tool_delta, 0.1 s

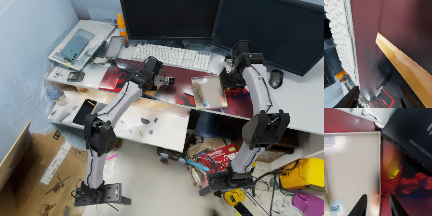R 292 724 524, -3 96 27, 100 1 7, 34. L -68 742 590, 3 72 70, -7 70 -71, 58. Camera 936, -2 87 49, 100 2 0

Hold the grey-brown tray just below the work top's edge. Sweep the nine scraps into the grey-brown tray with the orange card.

R500500500500500500501 L504482488507500498499
